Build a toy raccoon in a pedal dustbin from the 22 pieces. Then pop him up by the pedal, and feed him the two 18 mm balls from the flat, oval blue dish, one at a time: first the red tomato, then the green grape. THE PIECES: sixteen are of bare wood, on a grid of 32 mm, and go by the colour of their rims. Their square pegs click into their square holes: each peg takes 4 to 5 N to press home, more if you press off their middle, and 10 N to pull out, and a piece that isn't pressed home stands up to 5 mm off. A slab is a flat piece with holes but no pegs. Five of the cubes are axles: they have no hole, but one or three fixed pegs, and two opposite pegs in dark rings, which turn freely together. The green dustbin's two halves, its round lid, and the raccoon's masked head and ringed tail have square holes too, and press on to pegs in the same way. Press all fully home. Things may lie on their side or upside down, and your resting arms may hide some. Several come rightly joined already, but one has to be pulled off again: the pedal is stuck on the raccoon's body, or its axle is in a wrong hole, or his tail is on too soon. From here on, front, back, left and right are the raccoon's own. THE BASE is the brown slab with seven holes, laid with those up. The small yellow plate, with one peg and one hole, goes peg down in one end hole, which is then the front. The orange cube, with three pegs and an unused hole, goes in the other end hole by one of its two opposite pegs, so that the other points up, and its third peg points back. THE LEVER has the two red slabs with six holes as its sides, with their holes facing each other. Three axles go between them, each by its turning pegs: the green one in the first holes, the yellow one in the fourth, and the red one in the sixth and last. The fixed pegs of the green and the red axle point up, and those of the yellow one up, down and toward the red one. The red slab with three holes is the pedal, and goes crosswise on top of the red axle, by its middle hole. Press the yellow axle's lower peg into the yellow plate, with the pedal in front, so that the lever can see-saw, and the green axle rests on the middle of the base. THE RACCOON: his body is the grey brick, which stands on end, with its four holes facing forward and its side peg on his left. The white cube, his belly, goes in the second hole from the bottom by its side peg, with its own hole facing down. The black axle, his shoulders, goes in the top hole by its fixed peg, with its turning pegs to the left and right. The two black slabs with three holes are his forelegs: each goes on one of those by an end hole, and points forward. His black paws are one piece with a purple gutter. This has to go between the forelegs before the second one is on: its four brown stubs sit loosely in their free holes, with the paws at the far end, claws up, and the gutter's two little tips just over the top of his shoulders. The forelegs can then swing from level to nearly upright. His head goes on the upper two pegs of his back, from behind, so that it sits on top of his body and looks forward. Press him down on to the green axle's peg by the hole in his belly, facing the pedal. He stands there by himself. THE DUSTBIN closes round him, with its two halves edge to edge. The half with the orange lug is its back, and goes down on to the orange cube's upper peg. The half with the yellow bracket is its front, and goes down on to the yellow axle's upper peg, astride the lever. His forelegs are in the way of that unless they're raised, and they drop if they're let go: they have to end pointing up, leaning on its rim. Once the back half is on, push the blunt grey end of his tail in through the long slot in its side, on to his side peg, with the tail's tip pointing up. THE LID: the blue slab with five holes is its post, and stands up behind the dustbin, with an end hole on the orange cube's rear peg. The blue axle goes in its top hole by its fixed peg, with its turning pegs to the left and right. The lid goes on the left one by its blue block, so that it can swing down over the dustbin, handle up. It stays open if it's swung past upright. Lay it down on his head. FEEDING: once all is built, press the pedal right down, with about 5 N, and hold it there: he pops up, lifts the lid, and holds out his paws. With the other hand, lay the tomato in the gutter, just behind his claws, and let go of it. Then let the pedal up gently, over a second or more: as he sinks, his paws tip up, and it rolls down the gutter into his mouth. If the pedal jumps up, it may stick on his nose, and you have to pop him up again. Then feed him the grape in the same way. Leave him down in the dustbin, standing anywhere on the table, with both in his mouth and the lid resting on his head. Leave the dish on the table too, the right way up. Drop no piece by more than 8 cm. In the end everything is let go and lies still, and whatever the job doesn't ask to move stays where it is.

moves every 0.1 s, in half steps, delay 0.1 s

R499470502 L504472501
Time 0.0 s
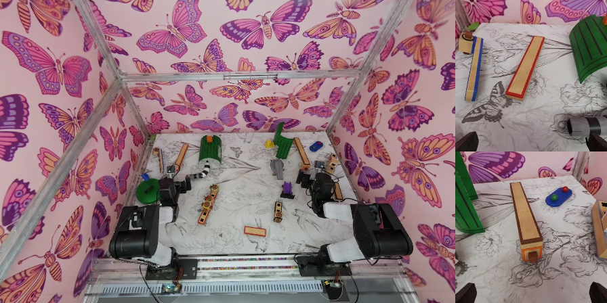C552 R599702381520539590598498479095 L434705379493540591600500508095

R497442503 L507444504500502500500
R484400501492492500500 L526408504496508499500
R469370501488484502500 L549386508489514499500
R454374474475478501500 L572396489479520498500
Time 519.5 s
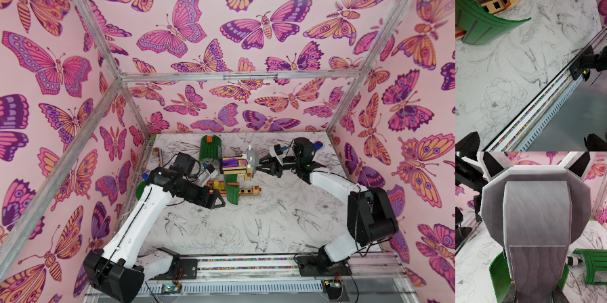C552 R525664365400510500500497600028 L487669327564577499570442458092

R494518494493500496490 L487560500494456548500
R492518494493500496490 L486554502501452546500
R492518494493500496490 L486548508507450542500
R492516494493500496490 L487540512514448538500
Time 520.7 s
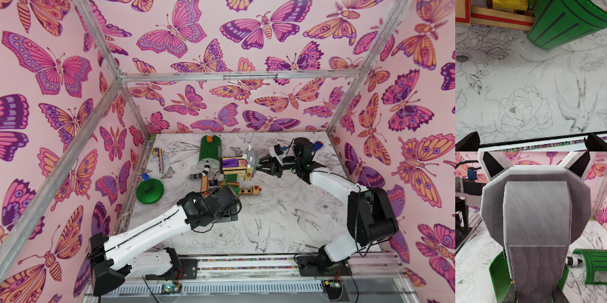C552 R525664365400510500500497600028 L491682323518591538598479504092

R494518494493500496490 L503478522550452487500
R494518494493500496490 L512480526552456484500
R492516494493500496490 L522482531555462483500
R492516494493500496490 L534504544555472494500
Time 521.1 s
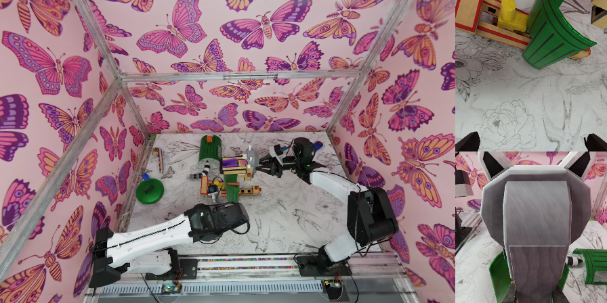C552 R525664365400510500500497600028 L495679324516579559594470516092

R492516494493500496490 L544526554552480505500
R492516494493500498490 L542532556545486511500
R492516494493500498490 L538536557543492516500
R494516495493500498490 L536538556542496521500
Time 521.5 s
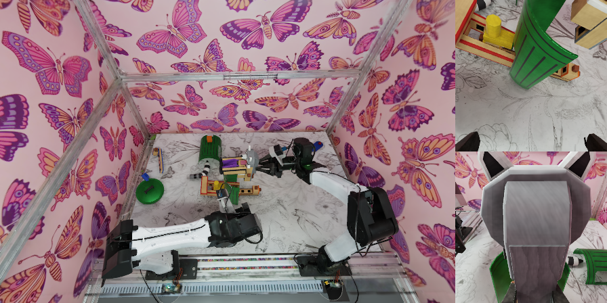C552 R524664364401510500499497600028 L503685329509567574593468517092

R497516497493502498490 L528536550539498524500
R498516499493502498490 L521544548538500528500
R498516499493502498490 L517546547538500530500
R498514499495502497490 L507532536531498526500
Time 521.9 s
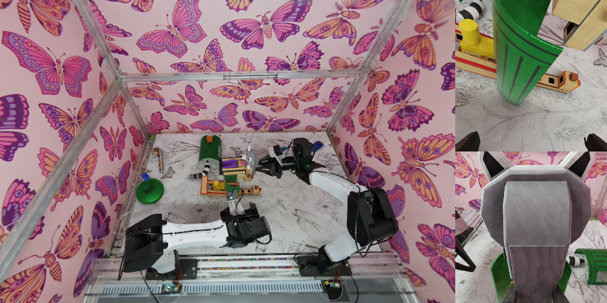C552 R524664364401510499499497600028 L510693335505557582596474512092

R498514499495502497490 L500532534529498527500
R498514499495502497490 L495526533528496525500
R498514499495502497490 L490524528526496523500
R498514499495502497490 L485528526523496527500
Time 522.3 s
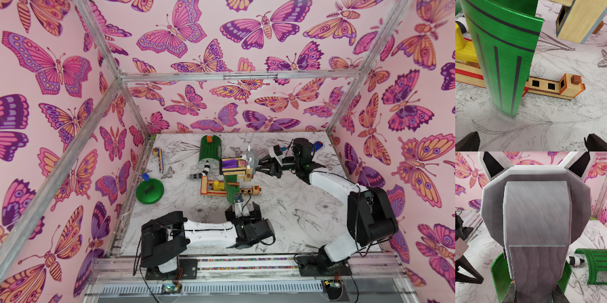C552 R524664364401510499499498600028 L513700339501549587598482509092

R498512499495502497490 L481524520522496525500
R496510499 L481522520520494523500
R498508501 L478522517518494524500
R499506502 L477518515517494522500
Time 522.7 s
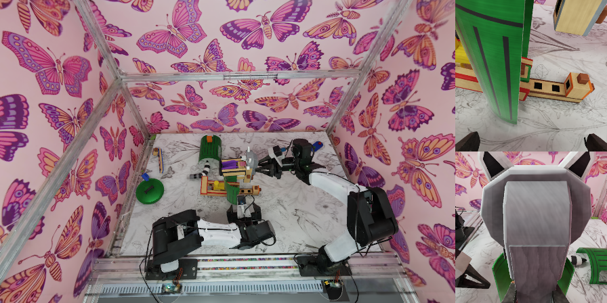C552 R524665363401510499499498600028 L513705341498543590599488508092

R499506504 L475514514517494520500
R499506504 L474514512514494519500
R499506504 L474514510515494521500
R499506504 L474516510513494521500
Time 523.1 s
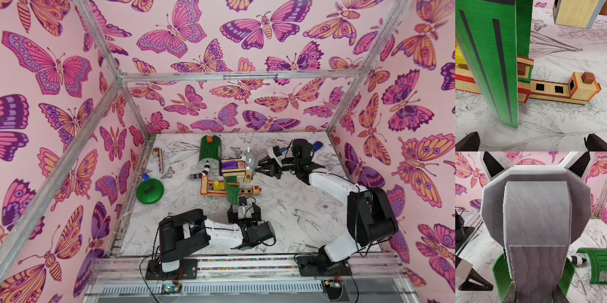C552 R524665363401510499499498600028 L513707342496540592599491508092

R499506504 L473512508512494519500
R499506504 L473508506510496518500
R499506502 L475502506509496516500
R501504502 L475502506508496514500
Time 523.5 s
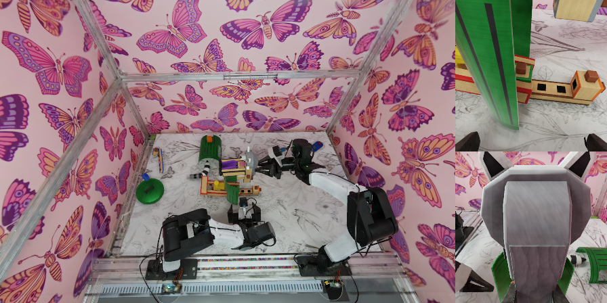C552 R524665364401511499499499600028 L513709343495538592599494508092

L475502506508494514500
L475502506508494514500
L474502504508494514500
L474502504507494515500
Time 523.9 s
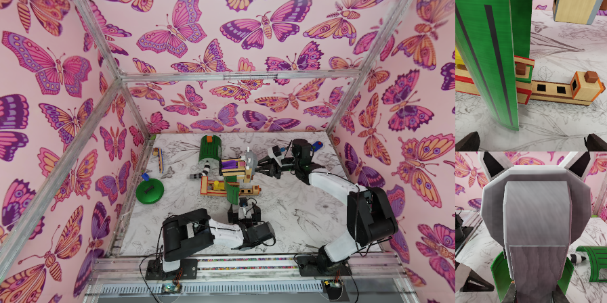C552 R524666364401511500500499600028 L513708343495537593599494508092

L474504504507494515500
L474504504507494515500
L476504505507496515500
L476504505507496515500
L476504505507494515500
L474504504507494515500
L474504504507494515500
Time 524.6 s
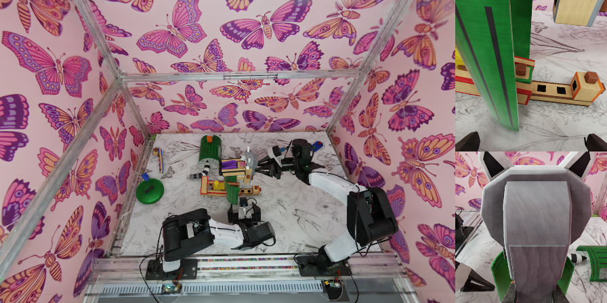C552 R524666364401511500500500600028 L513708343494537593599494508092

L474502504507494515500
L476502503507496515500
L476502503507496515500
L476502503506494513500
L476502503506494513500
L476502503508494514500
L476502505508496512500
L476502505508496512500
L476502503506494513500
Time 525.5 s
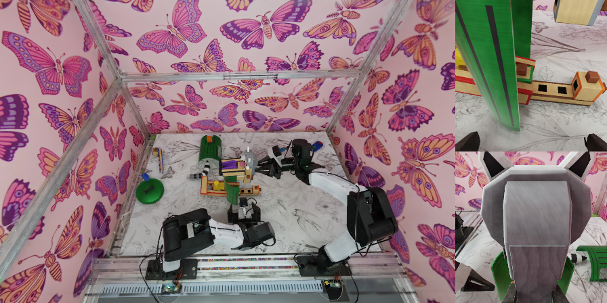C552 R524666364401511500500500600028 L513708343494537593599494508092

L476502503507494515500
L476502503507494515500
L478500505508494512500
L478500505508494512500
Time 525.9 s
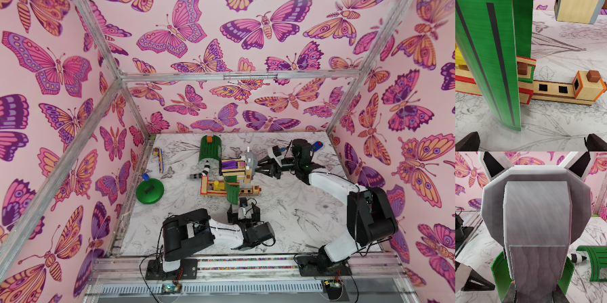C552 R524666364401511500500500600028 L513709343494537593600495508092

L478500505508494512500
L478500505508496512500
L478500505506496513500
L478502505508494512500
L478502505506494513500
L478502505506494513500
L478502505506496513500
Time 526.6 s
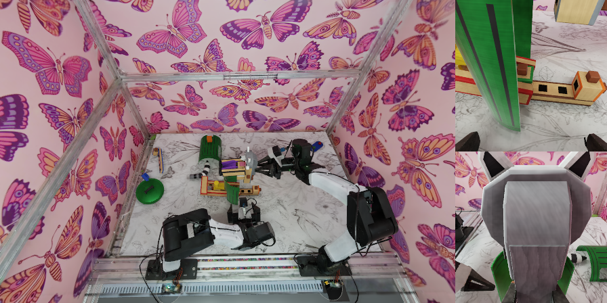C552 R524666364401511500500500600028 L513709343494537593600495508092

L478502505506496513500
L478502505506494513500
L478502505506494513500
L478502505506494513500
L478500505506496513500
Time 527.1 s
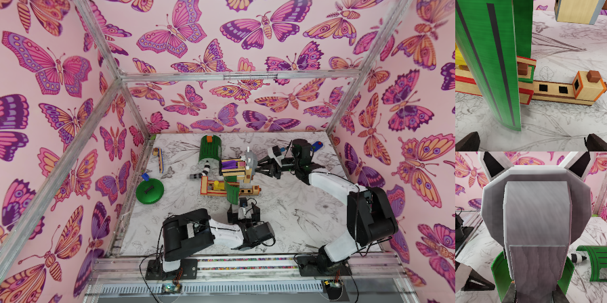C552 R524666364401511500500500600028 L513709343494537593600495508092

L478500505508496512500
L478500505507496510500
L478502505507494510500
L476502503506494513500
L476502503506494513500
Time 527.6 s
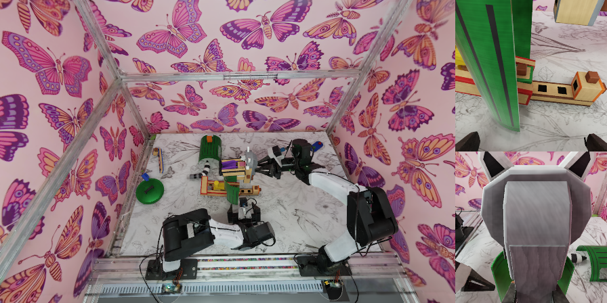C552 R524666364401511500500500600028 L513709343494537593599494508092

L476502503507494515500
L478502505506496513500
L478502505506494513500
L478502505506494513500
L478502505506494513500
L478500505508496512500
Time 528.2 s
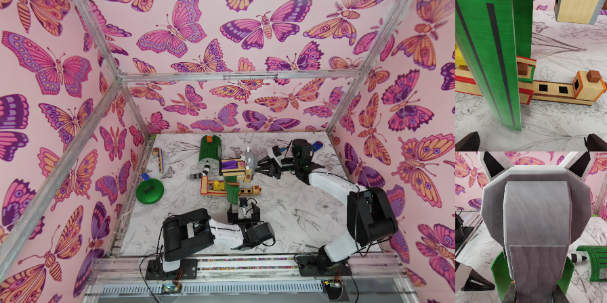C552 R524666364401511500500500600028 L513709343494537593600495508092

L478500505507496510500
L478500505507494510500
L478502503506494513500
L476502503506494513500
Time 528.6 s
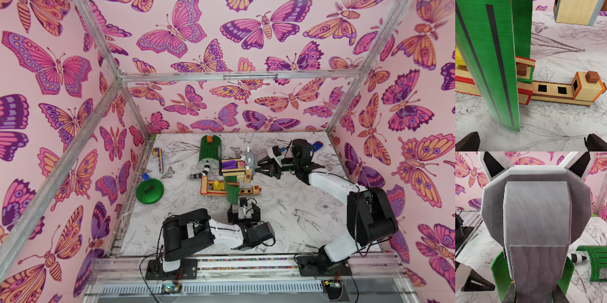C552 R524666364401511500500500600028 L513709343494537593600494508092

L478502503506494513500
L478500505506496513500
L478500505506494513500
L478500505508494512500
L478500505507494510500
L475500506508494514500
L466500506512492517500
L468502506512492517500
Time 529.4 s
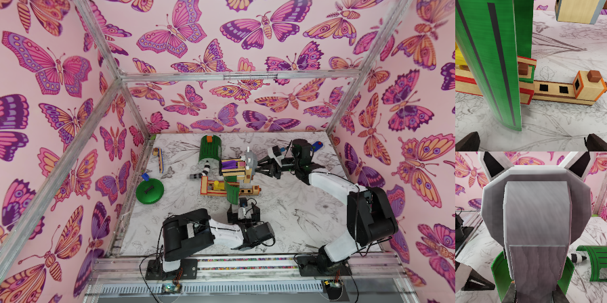C552 R524666364401511500500500600028 L512709343494537593600495508092

L468502506510492518500
L470504505507494517500
L472504504507494517500
L472504504507494515500
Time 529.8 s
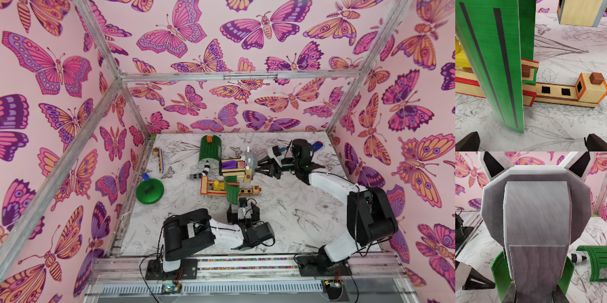C552 R524666364401511500500500600028 L512708343493535593599496509092

L474504504507494515500
L474504504507494515500
L474504504507494515500
L474504504507494517500
L474504504507494517500
L476504503506496513500
L480500502505496511500
L482500501505498511500
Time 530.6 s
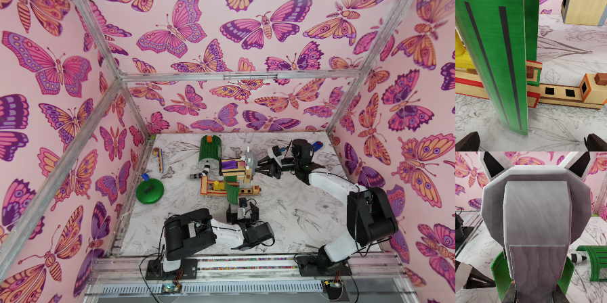C552 R524666364401511500500500600028 L511709343491534594599498510092

L484500501505498509500
L484500501505498509500
L484500501505498509500
L484498501505498509500
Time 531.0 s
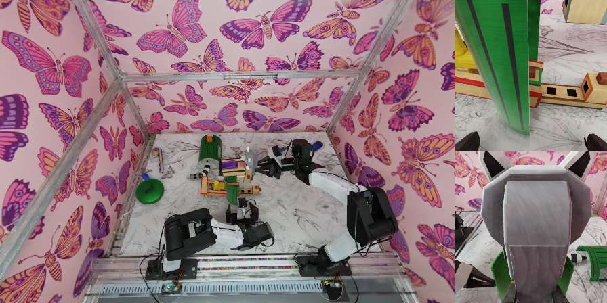C552 R524666364401511500500500600028 L510709343490534594599499510092

L484498501505498509500
L484498503505496509500
L486498502505496509500
L486498502505498509500
L486498502504498507500
L486498502504498507500
L486498502504498507500
L485498500504498507500
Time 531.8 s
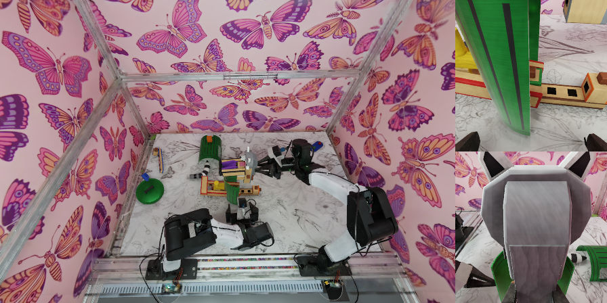C552 R524666364401511500500500600028 L510709343490534594599499510092

L485498500504498507500
R494514500 L485498500505496509500
R487528500 L485498500504498507500
R484540501 L485498500505498509500
R480542502 L486498502504498507500
R484536501 L486498502504498507500
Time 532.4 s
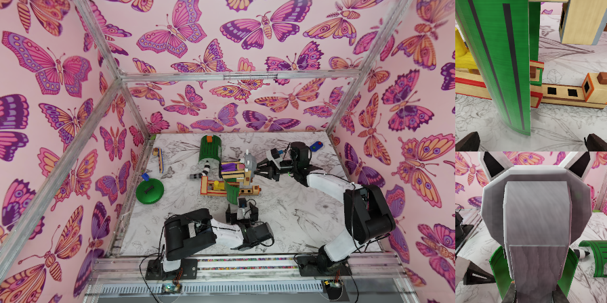C552 R523671364401512500500503600028 L510709343490534594599500510092

R490530503507500502490 L486498502504498507500
R492530502509500501490 L485498500504498507500
R494530502509500501490 L485498500504496507500
R494524502507500502490 L485500500504496507500
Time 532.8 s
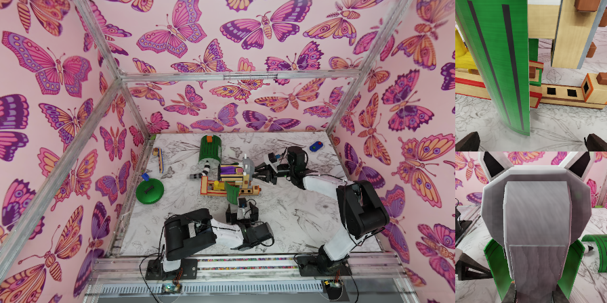C552 R522678363401512500500502600028 L510709343491534594599499510092

R494522502507500502490 L485500500505498509500
R494516502507500502490 L486498502504498507500
R494516502 L486498502504498507500
R496516501 L486498502504498507500
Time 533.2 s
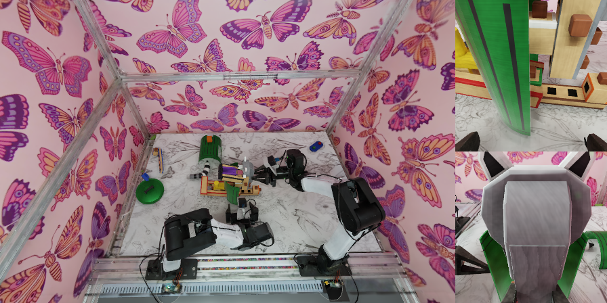C552 R522682364401512500500501600028 L510709343490534594599499510092

R496516499 L485498500504498507500
R496516499 L485498500504498507500
R496514499 L485500500505498509500
R496508501 L485498500505498509500
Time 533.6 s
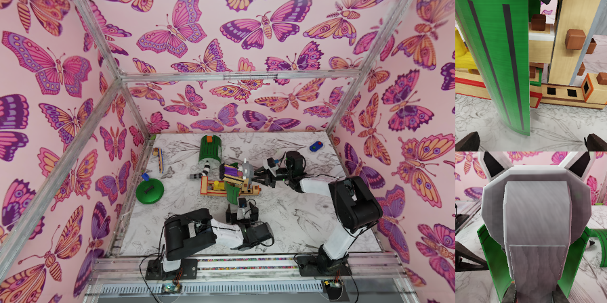C552 R522684363401512500500500600028 L510709343491534594599499510092

R496504501 L485500500505498509500
R496500501 L485498500504498507500
R496500501 L485498500504498507500
R496500499 L485500500505498509500
R496500499 L485500500505498509500
R496500499 L485498500504498507500
R496500501 L485498500504498507500
R496500499 L485500500505498509500
